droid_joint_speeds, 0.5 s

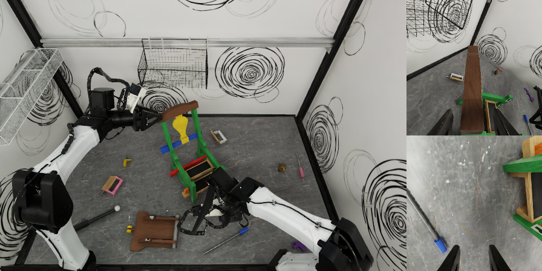R joints 43 75 52 -53 4 -58, 194 -133 108, 23 12 -97, 95 17 25, 33. L joints -9 104 91 -17 54 3, 462 105 299, 39 -88 -28, -80 -47 36, 49. Camera -125 -53 897, 64 -1 -77, -1 -100 1

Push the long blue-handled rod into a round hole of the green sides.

[0.02, 0.03, -0.25, -0.01, -0.01, -0.25, 0.66, 0.00, 0.00, -0.01, 0.02, -0.01, -0.01, 0.47]
